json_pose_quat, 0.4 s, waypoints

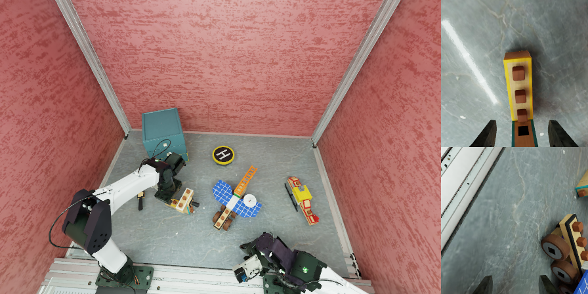R 90 -135 86, 27 59 -76, 71 41 57, 44. L 288 177 93, 6 1 -100, 92 -38 5, 49. Camera -78 -48 896, 63 3 -77, 6 -100 1
{"right": {"position": [0.090, -0.135, 0.086], "rotation": [0.012, -0.421, -0.839, -0.345], "gripper": 0.044}, "left": {"position": [0.288, 0.177, 0.093], "rotation": [0.013, 0.831, 0.555, 0.025], "gripper": 0.049}}

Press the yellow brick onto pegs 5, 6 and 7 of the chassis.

{"right": {"rotation": [0.012, -0.421, -0.838, -0.346]}, "left": {"position": [0.286, 0.175, 0.079], "rotation": [0.002, 0.811, 0.584, 0.000], "gripper": 0.050}}
